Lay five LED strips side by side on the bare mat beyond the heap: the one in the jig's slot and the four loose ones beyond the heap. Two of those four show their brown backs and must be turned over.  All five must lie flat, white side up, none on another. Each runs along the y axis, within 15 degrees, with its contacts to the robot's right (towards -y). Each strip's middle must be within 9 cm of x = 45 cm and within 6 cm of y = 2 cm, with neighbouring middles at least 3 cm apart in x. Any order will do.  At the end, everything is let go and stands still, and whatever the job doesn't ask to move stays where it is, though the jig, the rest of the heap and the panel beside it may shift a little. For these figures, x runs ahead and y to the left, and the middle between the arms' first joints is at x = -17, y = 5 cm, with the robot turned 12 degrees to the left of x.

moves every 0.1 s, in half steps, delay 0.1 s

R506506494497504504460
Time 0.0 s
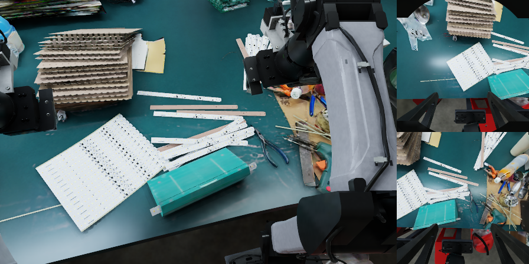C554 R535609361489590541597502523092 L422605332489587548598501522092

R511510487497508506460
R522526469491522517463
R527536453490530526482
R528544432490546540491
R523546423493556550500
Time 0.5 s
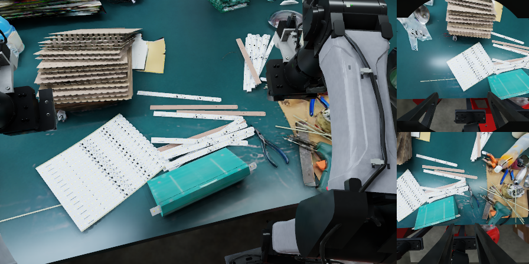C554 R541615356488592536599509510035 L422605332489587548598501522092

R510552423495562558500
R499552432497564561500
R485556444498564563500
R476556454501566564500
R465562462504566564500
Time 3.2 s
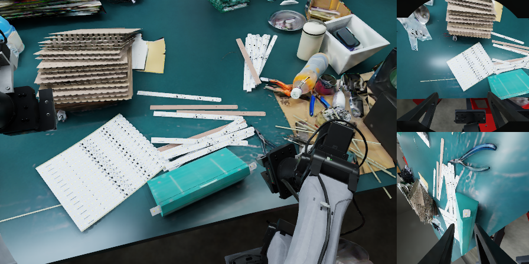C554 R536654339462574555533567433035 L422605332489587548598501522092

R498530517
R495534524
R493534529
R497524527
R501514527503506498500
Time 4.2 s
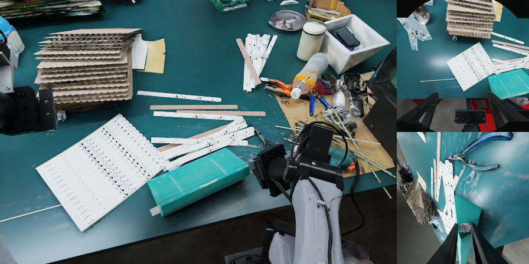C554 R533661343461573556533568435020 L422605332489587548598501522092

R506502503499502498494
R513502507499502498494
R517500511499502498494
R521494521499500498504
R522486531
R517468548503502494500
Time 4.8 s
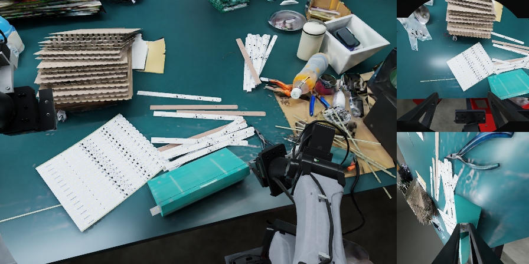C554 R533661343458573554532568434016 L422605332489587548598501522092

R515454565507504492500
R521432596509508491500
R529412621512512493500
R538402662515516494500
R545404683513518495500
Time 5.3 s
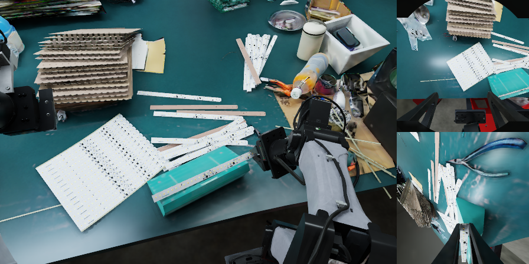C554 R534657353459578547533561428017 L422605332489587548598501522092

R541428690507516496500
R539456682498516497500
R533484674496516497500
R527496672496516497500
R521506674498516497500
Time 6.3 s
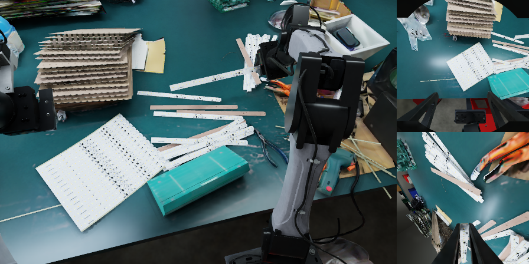C554 R543654425471579554522561424016 L422605332489587548598501522092

R480534649513518499500
R478540629513518499500
R482532599512516500500
R483520585513516499500
R491526558507512501500
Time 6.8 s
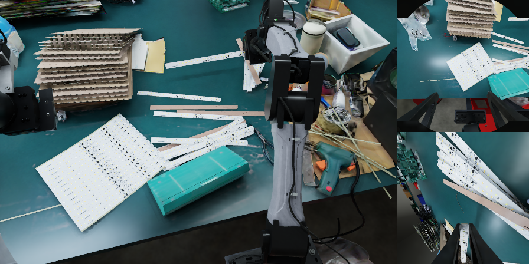C554 R538663452476575562516566427016 L422605332489587548598501522092

R494542538502510499500
R499548519497506499500
R503550510495504498500
R500530509
R501512511
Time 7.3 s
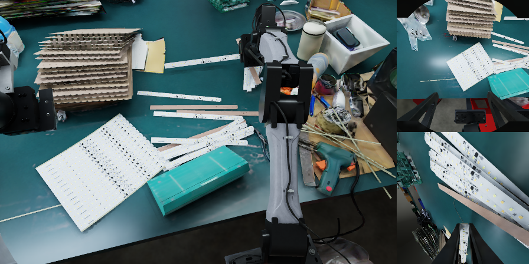C554 R537671456478575562512565425016 L422605332489587548598501522092

R500500512
R500496512
R501496513
R500496512
R500500509
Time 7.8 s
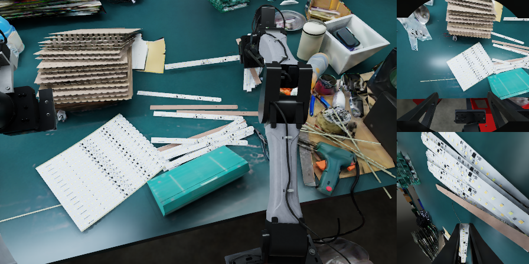C554 R537672457479575562512565425016 L422605332489587548598501522092

R499506503
R498506501
R498504501
hold
hold
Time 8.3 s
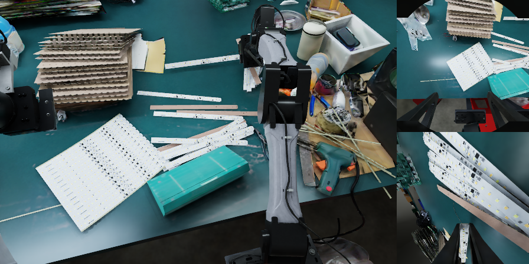C554 R537672457480575563513566426016 L422605332489587548598501522092

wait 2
R497506499
R494514497497500499500
R494520497
R494526494494500501500
R497530495494500501500
R501530493494500501500
R501520493496500500514
R502512495497500499513
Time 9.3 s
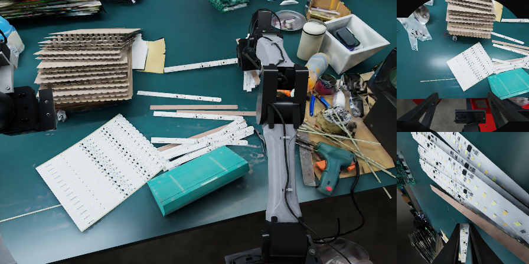C554 R536676457479576561513564424018 L422605332489587548598501522092

R501494497500500500509
R502478499503500501500
R497460499
R490440499505500502500
R460430477496504509500
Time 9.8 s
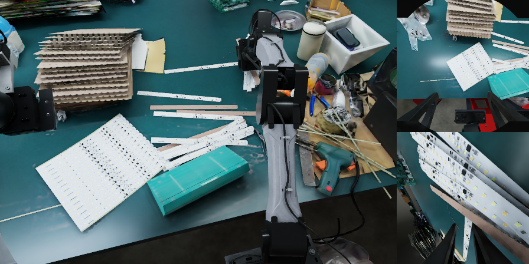C554 R536676457479576562512564424029 L422605332489587548598501522092

R427430451483506514500
R391428414467510518509
R371422387454514521509
R370428362444520519505
R384442345436524517500
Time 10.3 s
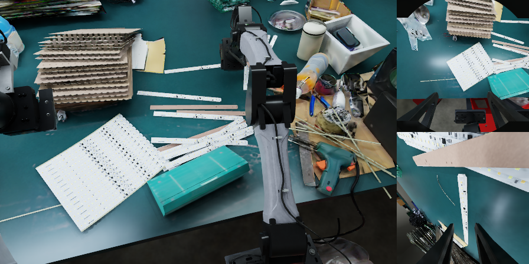C554 R517672448474583550505553415037 L422605332489587548598501522092

R412462338434528509500
R433476338432530501500
R465488364441526496500
R485498387450520493500
R506506421464516493500
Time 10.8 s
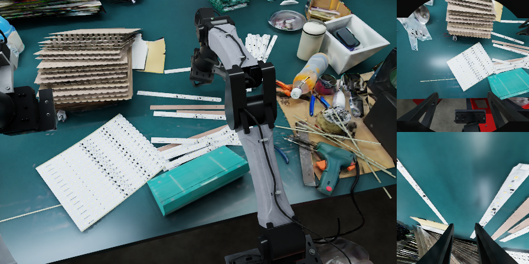C554 R496672426473594523493522403038 L422605332489587548598501522092

R518518442471512493500
R520514454476508495500
R520512457479504496500
R519512460481502495500
R519512460481502495500
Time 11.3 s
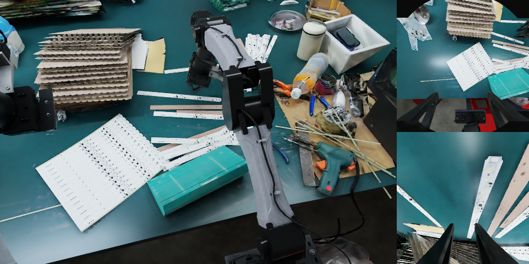C554 R496673422475595518488515402038 L422605332489587548598501522092

R519510460481502495500
R519510460481502495500
R516510463484502495500
R514508472486502496500
R509504479491502496500
R504494491
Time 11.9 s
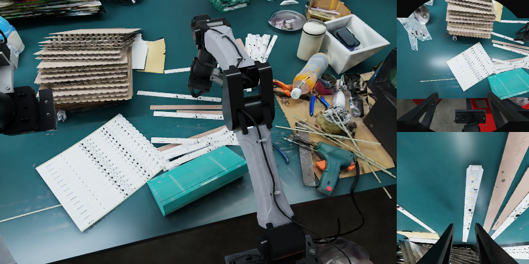C554 R497675417477597510488508401038 L422605332489587548598501522092

R503492498
R501492502
R499492503
R499492503
R500492504
R499492503
R499492503
R499492503
R499492503
R497492504
R498502505501500502500
R499514507498504501500
R498520505
R497528504496502500500
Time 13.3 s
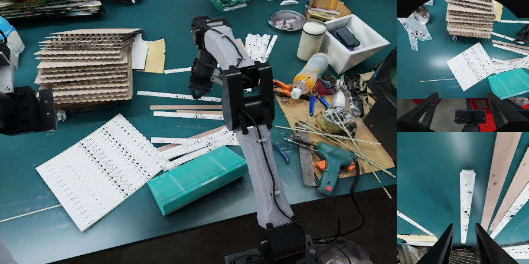C554 R498675416478597509487506401038 L422605332489587548598501522092

R499534503
R498540501493500499500
R500548500493500499500
R499554498490500499500
R500560496489500497500
R502566495487500498500
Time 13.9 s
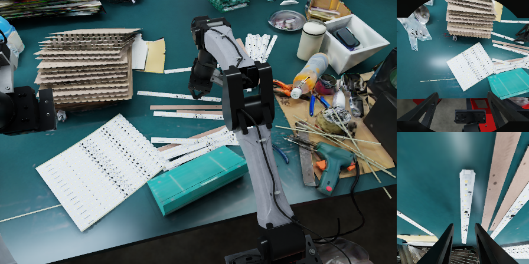C554 R498676416478597508487506401038 L422605332489587548598501522092

R502562495489500497500
R502558495490500499500
R502554495490500499474
R502554495490500499474
R502556495490500499486
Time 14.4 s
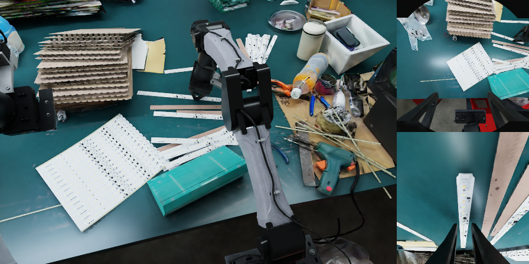C554 R498678416479597507487504401019 L422605332489587548598501522092

R502556495490500499500
R502554495490500499500
R502554495490500499500
R499518503498500501500
R497478511506500503500
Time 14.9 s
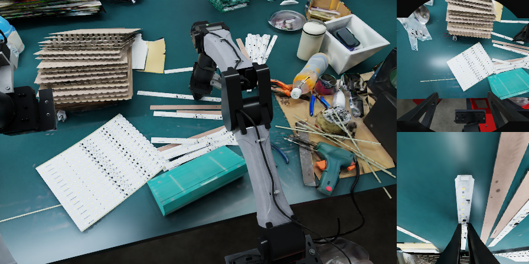C554 R498679416479598506487503401012 L422605332489587548598501522092

R497458515512500505500
R497436520516500505500
R514422545529490507500
R531406568542480506500
R558400608560466505500
R574400637575454504500
R564420648581452501500
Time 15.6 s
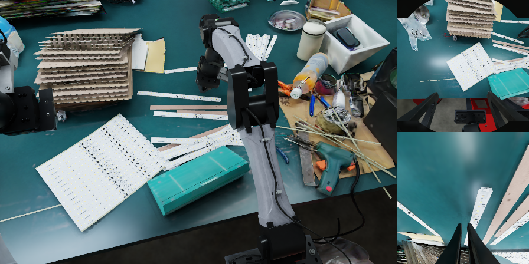C554 R505675423478596515494514401012 L422605332489587548598501522092

R543434648582454500500
R507458620565464503500
R482484588548470503500
R471504555530478504500
R474522535518484504500
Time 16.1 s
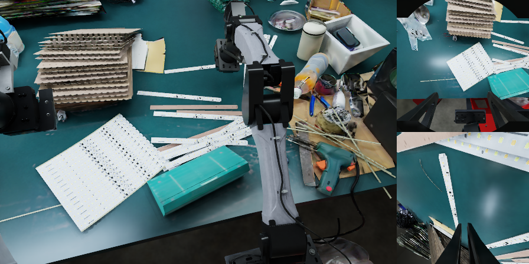C554 R516670441475587542510545411012 L422605332489587548598501522092

R477524524511488503500
R478520519508490502500
R479516516508490502500
R479508516509490504500
R480502518509490504500
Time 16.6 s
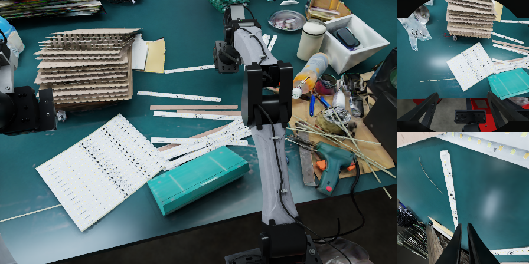C554 R515672443474587542511546412012 L422605332489587548598501522092

R479502516509490504500
R483504514508492502500
R484498513508494502500
R490494510505496502500
R494496506
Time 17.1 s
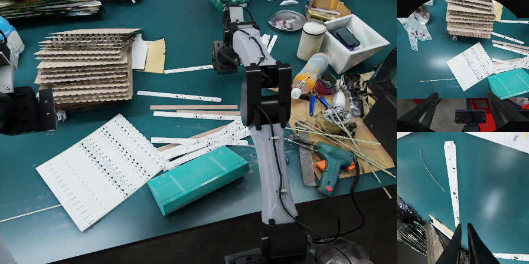C554 R513673445471585544514550414012 L422605332489587548598501522092

hold
R503496501
R502494499
R502494499
R502492499
R502494499
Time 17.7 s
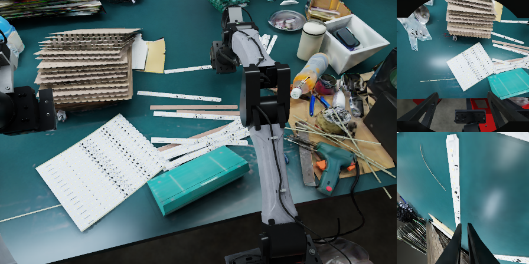C554 R513673446470584545515550415012 L422605332489587548598501522092

R503498496
R502500495
R503502494
R502502495
R502492495500502500500
R501482497
R488472479495508503526
R475460463487512505526
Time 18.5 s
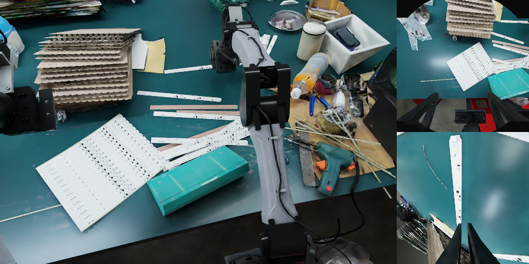C554 R513673446470584545515551415018 L422605332489587548598501522092

R451458424470522508514
R434450393456532508500
R434450374447538504500
R448462364443544500500
R477490385449540494500
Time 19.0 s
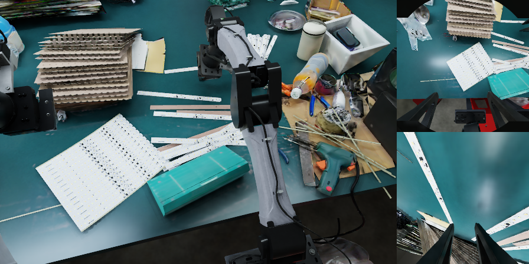C554 R500671431470591529503531405037 L422605332489587548598501522092

R500504409456534490500
R515510441469526490500
R521514459478518489500
R518510474486512492500
R514508481489508492500
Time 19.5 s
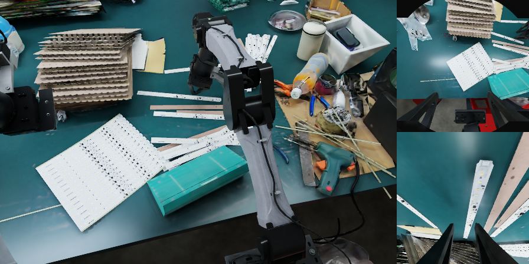C554 R496673419474596513491511401037 L422605332489587548598501522092

R515508482491506491500
R514506483492506493500
R513506486493506492500
R513506486493506492500
R511506487494504494500
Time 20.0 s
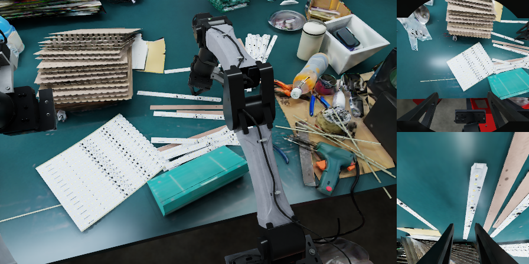C554 R497674419475596512489509401037 L422605332489587548598501522092

R508504489495504496500
R504504491
R503502494
R500500496
R499494498
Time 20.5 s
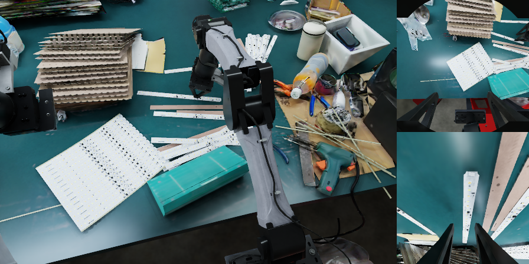C554 R498675417478597510487507401037 L422605332489587548598501522092

R498494501
R498492501
R497490504
R497490504
R497492504
R497492504
R497504502500500500500
R498516501497502499500
R497524499
R499530498495502498500
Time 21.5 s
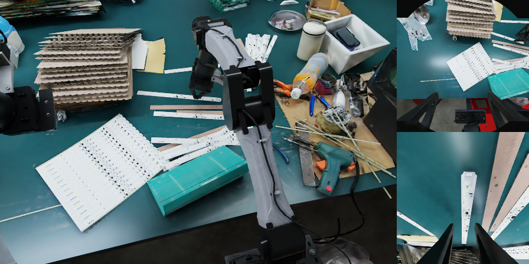C554 R498676417478597509487506401037 L422605332489587548598501522092

R501538497493500499500
R503544496492500498500
R504552495490500499500
R503558494489500497500
R503558494489500497500
R503554494490500499500
R503546496492500498500
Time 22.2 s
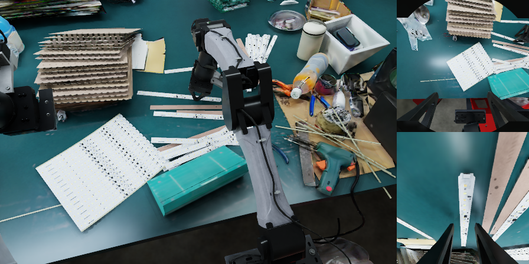C554 R498677416478597507487505401037 L422605332489587548598501522092

R503542496492500498500
R503542496492500498500
R503542496492500498500
R503536496493500499500
R503526496
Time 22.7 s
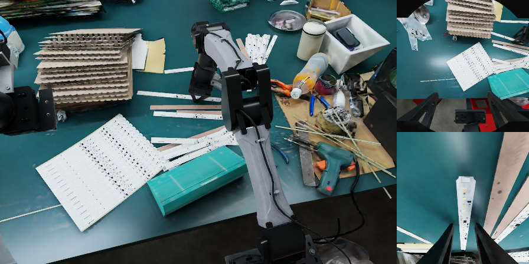C554 R498680416479598506487503401037 L422605332489587548598501522092

R503526496
R503526496
R503524496
R503524496
R501524497
R503524496
R503524496
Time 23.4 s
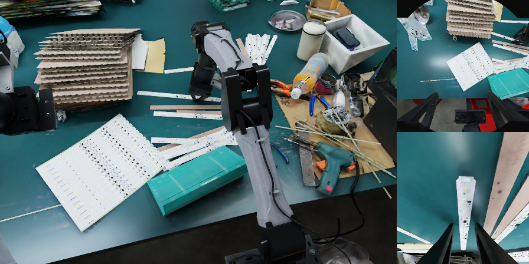C554 R498680416479598506487503401037 L422605332489587548598501522092

R503524496
R503524496
R503526496496500500474
R503528496496500500474
R503530501497500499486
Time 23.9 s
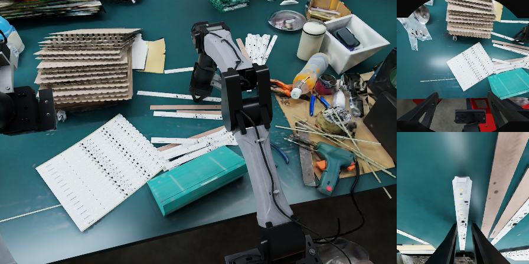C554 R498680415478598504487501401021 L422605332489587548598501522092

R505530504499500498495
R505530504499500498495
R505530504499500498495
R501502511506500499505
R501472518512502500500
R501452522517500502500
R501432527521500504500
R519418551535490506500
R535402575547480506500
R559394611566466504500
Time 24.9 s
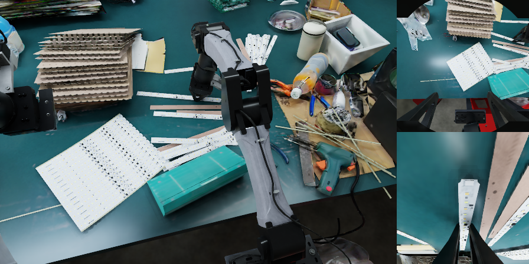C554 R498680415478597505489502401016 L422605332489587548598501522092

R583386641582458503500
R576392650585458501500
R559396651587460500500
R521414621572468501500
R496440591555476504500
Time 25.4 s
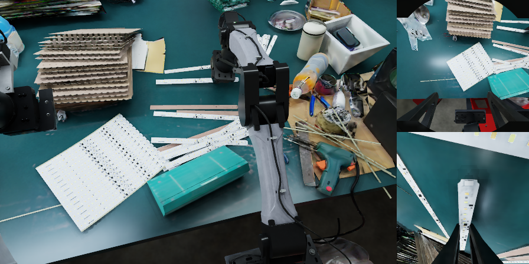C554 R514677436476592531506534406016 L422605332489587548598501522092

R481462556537482505500
R484476537524486505500
R487478526518490504500
R488466523516492505500
R489454525518494504500
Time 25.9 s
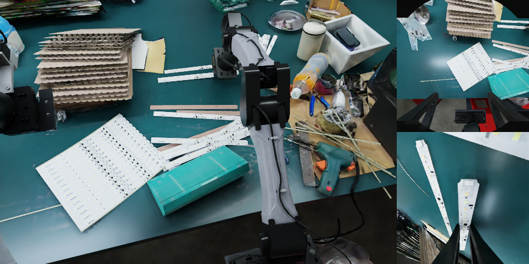C554 R514679442474588539513543411016 L422605332489587548598501522092

R489454522516494505500
R489454522516494505500
R489454522516494505500
R489456522516494505500
R492458518514496504500
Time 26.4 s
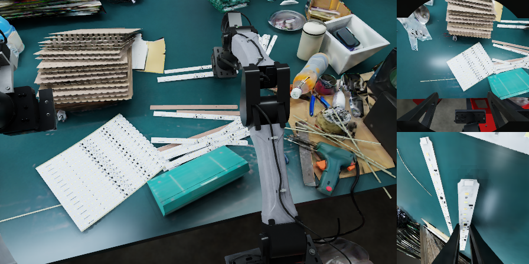C554 R514678443472587541514545412016 L422605332489587548598501522092

R494462515511498503500
R496464509508500502500
R499466507507500501500
R499468507507500501500
R500470504
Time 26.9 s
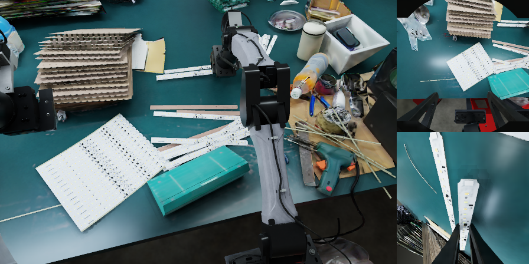C554 R513677444471586543514548413016 L422605332489587548598501522092

R500472504
R499478503
R500492500
R500508496
R502514495
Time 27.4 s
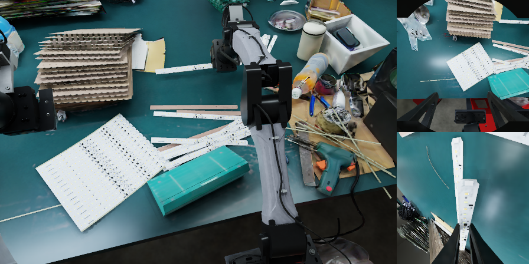C554 R513672445470583546514552416016 L422605332489587548598501522092

R502514495
R502514495
R502514495
R500512496
R501508497
R500504500
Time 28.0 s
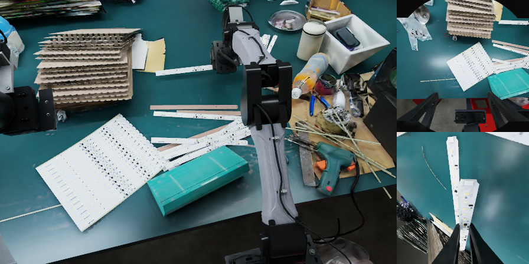C554 R513673445470584545514551415016 L422605332489587548598501522092

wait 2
R498510501500498500500
R497518502500496500500
R497524502497496499500
R497532499
R496538497493498499500
R498544497493498499500
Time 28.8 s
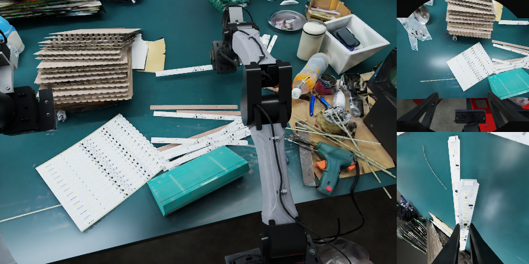C554 R513673445470584546515551416016 L422605332489587548598501522092

R496546497491498500514
R498548497491498500513
R497530499496498500508
R497512499497500499500
R499490498500500500500
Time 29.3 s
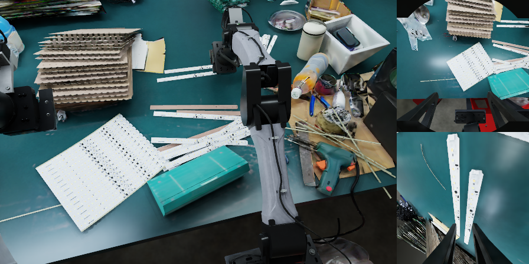C554 R513674445470584545516551416029 L422605332489587548598501522092

R503472496502502499500
R519460469494512490500
R538448440485522481500
R560446398473534467509
R579454371464544456509
R593482343455546447505
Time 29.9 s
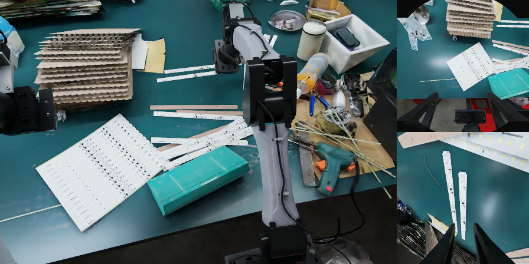C554 R516667437480588542513545412035 L422605332489587548598501522092

R603506331450548443500
R602526333449542441500
R598530343450536443500
R578534377458526453500
R561536404464518460500
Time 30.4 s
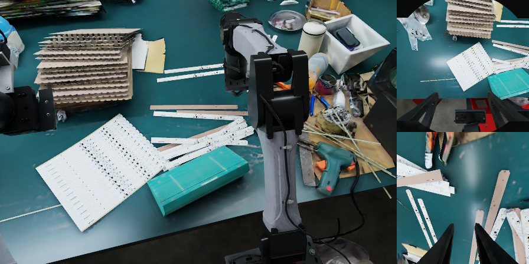C554 R530668411513597520502519402037 L422605332489587548598501522092

R543534433472512470500
R533534448476508477500
R527528458479508482500
R523526460478506485500
R522526461479506487500
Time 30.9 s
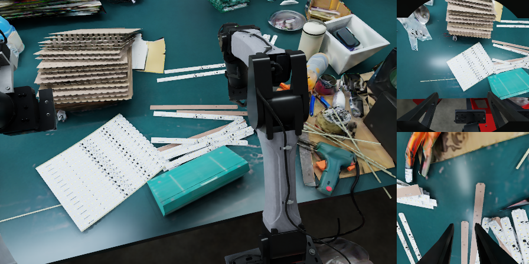C554 R534671405522597512499513401037 L422605332489587548598501522092

R520526462479506487500
R520526462479506487500
R520526462479504487500
R517524465482504487500
R512516473486502492500
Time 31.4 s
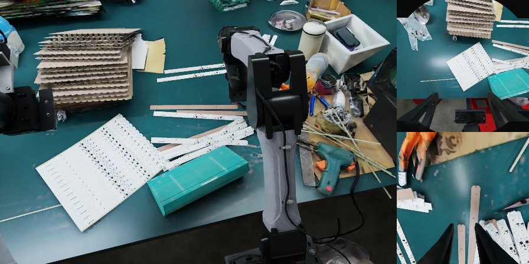C554 R535673403526596508498509400037 L422605332489587548598501522092

R506508483491502496500
R503502489
R502502495
hold
hold
